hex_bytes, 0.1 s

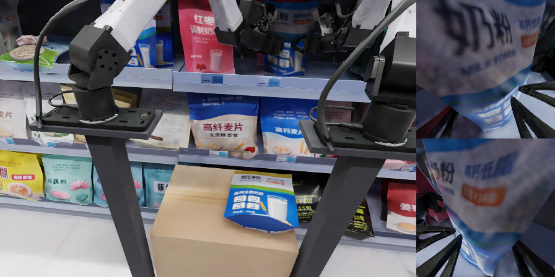R 337 177 870, -53 23 82, 84 6 53, 80. L 231 181 879, 68 25 69, 72 -4 -69, 80. Camera 282, 1 56 83, 100 -1 0

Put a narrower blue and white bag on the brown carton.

8008008008008008002277FB7FE806800800800228
